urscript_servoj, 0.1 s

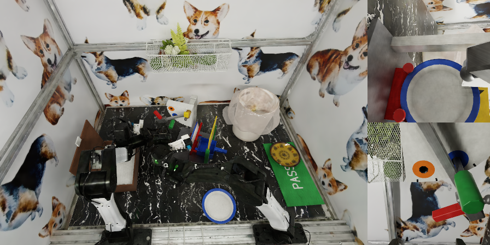R joints 66 128 95 36 69 85, 368 143 251, 100 -4 0, 0 -5 -100, 42. L joints 4 105 48 29 60 -60, 419 185 143, 49 -84 -23, 2 -25 97, 42. Camera -128 69 894, 63 -1 -77, -3 -100 -1
servoj([1.1560, 2.2352, 1.6614, 0.6289, 1.2081, 1.4843]) # right
rq_move(137) # right
servoj([0.0630, 1.8244, 0.8449, 0.5126, 1.0456, -1.0453]) # left
rq_move(138) # left

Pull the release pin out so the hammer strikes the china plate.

servoj([1.1483, 2.2652, 1.6344, 0.6128, 1.2186, 1.4802]) # right
rq_move(136) # right
servoj([0.0679, 1.8377, 0.8761, 0.4429, 1.0559, -1.0996]) # left
rq_move(134) # left
